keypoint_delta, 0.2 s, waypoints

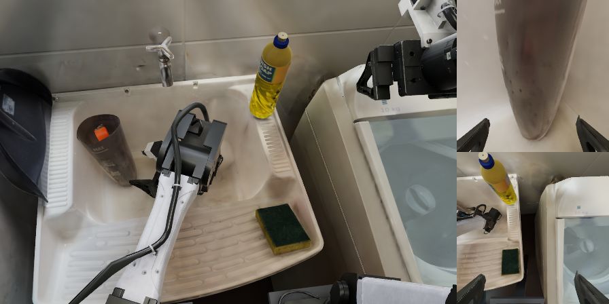R 275 335 329, -5 88 48, 99 -2 14, 92. L -149 823 427, -96 17 21, 23 7 97, 92. Camera 902, 9 86 51, 99 -11 0

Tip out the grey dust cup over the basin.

L500502500501501502500500502
